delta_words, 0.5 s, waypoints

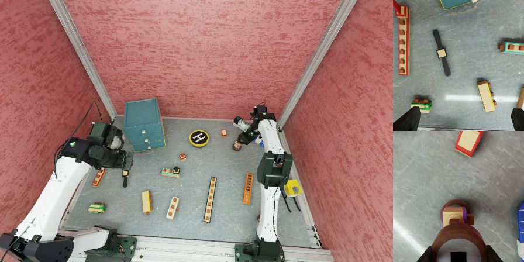R 267 795 595, -24 94 25, 72 0 69, 50. L -306 637 357, 1 93 36, 100 0 -5, 94. Camera 896, 1 77 64, 100 -1 0

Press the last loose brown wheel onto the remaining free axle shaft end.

R left 13 down 5 away 8 tipnear 1 cw 1 close 42 L down 1 tipaway 0
